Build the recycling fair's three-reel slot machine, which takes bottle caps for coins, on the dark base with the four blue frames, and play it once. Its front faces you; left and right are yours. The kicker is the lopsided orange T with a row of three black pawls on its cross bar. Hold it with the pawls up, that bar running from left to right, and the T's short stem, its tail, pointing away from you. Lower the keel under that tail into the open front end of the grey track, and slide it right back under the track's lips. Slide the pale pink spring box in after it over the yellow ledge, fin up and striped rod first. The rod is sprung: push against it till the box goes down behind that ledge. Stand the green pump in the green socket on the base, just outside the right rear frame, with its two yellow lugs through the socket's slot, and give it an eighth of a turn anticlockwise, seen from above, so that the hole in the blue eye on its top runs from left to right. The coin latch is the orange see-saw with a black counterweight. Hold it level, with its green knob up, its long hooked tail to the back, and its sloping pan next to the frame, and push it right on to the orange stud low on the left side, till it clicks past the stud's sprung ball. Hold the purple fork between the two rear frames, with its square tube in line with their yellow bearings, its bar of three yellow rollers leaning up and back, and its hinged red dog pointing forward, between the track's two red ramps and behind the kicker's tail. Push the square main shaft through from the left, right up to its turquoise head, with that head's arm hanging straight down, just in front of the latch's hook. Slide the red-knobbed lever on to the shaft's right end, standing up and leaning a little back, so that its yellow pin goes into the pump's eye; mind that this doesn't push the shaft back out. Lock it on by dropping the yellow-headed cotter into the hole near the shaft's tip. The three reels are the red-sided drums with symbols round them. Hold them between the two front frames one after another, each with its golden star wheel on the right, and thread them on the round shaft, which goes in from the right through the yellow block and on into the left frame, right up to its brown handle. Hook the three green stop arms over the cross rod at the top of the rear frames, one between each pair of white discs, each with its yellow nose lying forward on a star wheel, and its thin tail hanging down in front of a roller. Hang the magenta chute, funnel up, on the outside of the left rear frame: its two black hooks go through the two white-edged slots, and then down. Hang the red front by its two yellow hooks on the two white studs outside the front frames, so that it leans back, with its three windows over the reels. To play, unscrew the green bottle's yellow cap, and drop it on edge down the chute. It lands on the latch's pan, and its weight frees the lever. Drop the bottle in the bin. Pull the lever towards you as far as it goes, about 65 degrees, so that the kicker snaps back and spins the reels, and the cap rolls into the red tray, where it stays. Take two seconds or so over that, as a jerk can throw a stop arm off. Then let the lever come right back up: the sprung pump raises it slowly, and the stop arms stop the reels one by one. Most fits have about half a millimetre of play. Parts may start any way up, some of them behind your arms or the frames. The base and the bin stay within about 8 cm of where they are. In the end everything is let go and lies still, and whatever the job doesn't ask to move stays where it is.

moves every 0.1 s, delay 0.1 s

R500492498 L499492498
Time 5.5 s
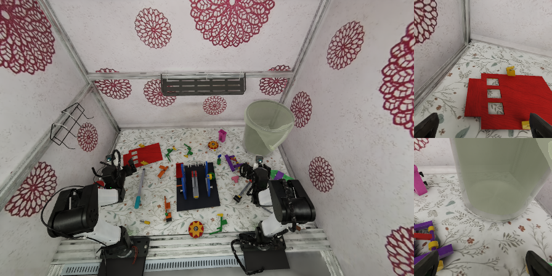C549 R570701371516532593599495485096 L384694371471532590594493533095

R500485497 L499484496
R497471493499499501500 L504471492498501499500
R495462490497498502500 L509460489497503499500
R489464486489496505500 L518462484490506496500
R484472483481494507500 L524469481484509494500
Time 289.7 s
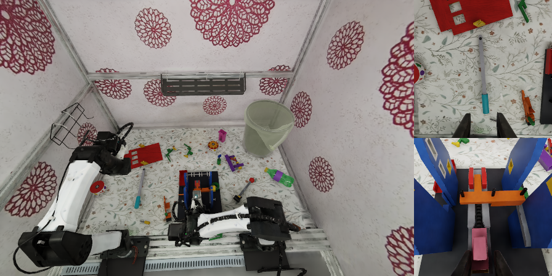C549 R491698313501563578600497501025 L410666342500595532600499503026

R496495503504500502500
R496495504504500502500
R496495504504500502500
R496495503503500502500
R496495503503500502500
R497495502
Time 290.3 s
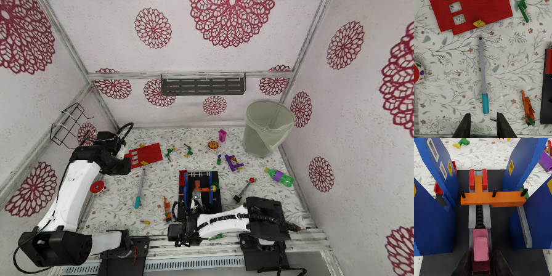C549 R491698314501562579600498501025 L410666342500595532600499503026

R498496502
R498496501
R498497501
R499498500
R499498500
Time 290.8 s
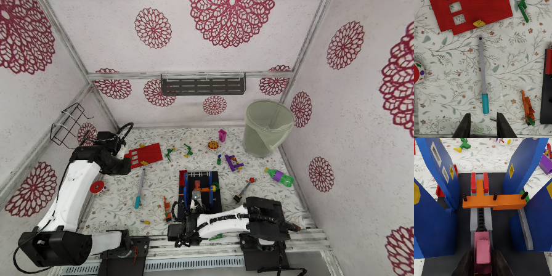C549 R491698314500560580600499501025 L410666342500595532600499503026

R499498500
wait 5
R500500498502499500525
R500500497505498501525
R501502496508497501513
R503505496510496501500
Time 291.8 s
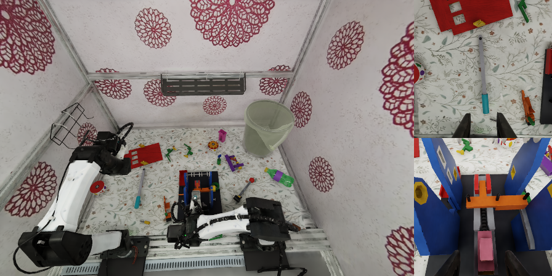C549 R489697313497557582600501503050 L410666342500595532600499503026

R506510500508498500500
R506512503505500500500
R504510505503501500500
R504512504
R505514503
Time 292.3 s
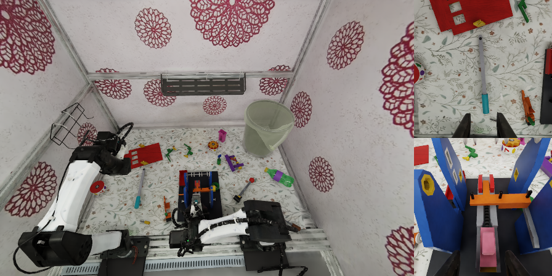C549 R489698313494552585600503505050 L410666342500595532600499503026

R506515503501500497500
R507515504501500497500
R507516504501500497500
R507515504501500496500
R507513504500500496500
